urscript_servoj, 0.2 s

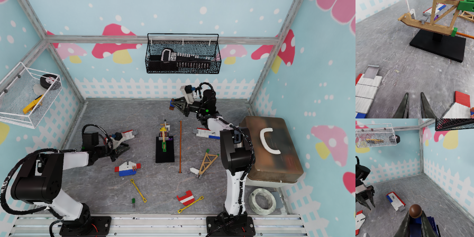R joints 11 120 84 32 -62 1, 501 -60 242, 30 95 -4, 95 -30 -7, 14. L joints 1 94 35 14 49 39, 344 181 69, 46 -75 -47, -86 -52 -1, 16. Camera -117 -75 883, 63 -1 -78, 0 -100 1
servoj([0.1846, 2.0868, 1.4634, 0.5596, -1.0853, 0.0135]) # right
rq_move(218) # right
servoj([0.0092, 1.6356, 0.6040, 0.2374, 0.8636, 0.6782]) # left
rq_move(213) # left

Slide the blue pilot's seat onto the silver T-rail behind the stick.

servoj([0.0319, 2.1814, 1.4121, 0.9258, -1.3587, 0.0618]) # right
rq_move(255) # right
rq_move(212) # left
